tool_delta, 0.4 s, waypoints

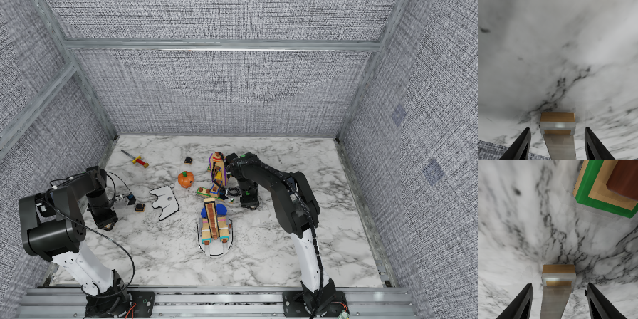R 58 842 479, 21 98 1, 0 -1 100, 55. L -496 846 390, -17 98 -12, 63 1 -78, 53. Camera 869, 0 77 64, 100 -1 0

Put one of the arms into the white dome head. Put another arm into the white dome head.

R499498503500500500460 L500500500500500500460
